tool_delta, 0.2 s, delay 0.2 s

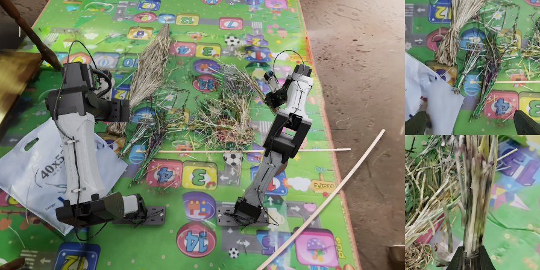R 296 796 594, -28 87 41, 86 4 51, 18. L -288 596 397, 0 88 47, 100 1 -1, 92. Camera 915, 0 88 47, 100 0 0

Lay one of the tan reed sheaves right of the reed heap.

R461547457483504525482 L500500500
